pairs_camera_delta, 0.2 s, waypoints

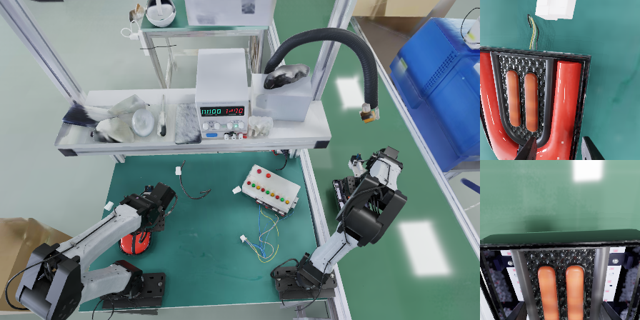R 421 123 960, -3 42 91, 100 2 2, 60. L -322 222 893, -34 33 88, 94 5 34, 39. Camera 945, 1 -53 -85

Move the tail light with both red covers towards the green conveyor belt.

R: position x=-2 y=+5 z=+5 rotation rx=-0.9 ry=-0.9 rz=+0.5 grip=-41 | L: position x=+4 y=-1 z=+9 rotation rx=-0.3 ry=+0.5 rz=+0.1 grip=+1
